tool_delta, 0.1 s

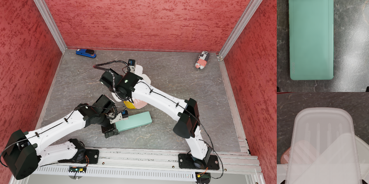R -26 691 469, 16 67 73, 98 0 -21, 76. L -111 841 292, 39 92 9, 27 -2 -96, 94. Camera 916, 1 86 51, 100 -1 0

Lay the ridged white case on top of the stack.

R494499506500500499486 L527486538502528501501
